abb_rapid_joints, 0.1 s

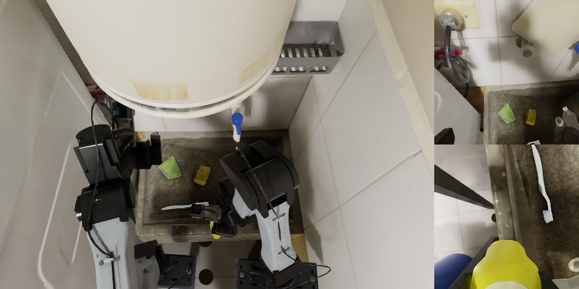R joints 30 120 19 24 -21 -53, 159 7 128, 1 42 -91, 100 -6 -2, 57. L joints 19 45 43 -33 15 10, 273 201 478, 83 0 -56, 1 -100 1, 92. Camera -42 4 1097, 44 1 -90, 6 -100 1
T_ROB_R: MoveAbsJ [30.4,120.3,19.4,24.4,-20.7,-53.4], vmax, fine, tool0;
T_ROB_R: g_MoveTo 56.6;
T_ROB_L: MoveAbsJ [18.8,44.9,42.7,-33.1,15.4,10.0], vmax, fine, tool0;
T_ROB_L: g_MoveTo 92.2;

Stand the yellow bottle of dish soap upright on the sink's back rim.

T_ROB_R: MoveAbsJ [30.0,119.2,19.7,24.2,-24.8,-55.5], vmax, fine, tool0;
T_ROB_R: g_MoveTo 45.6;
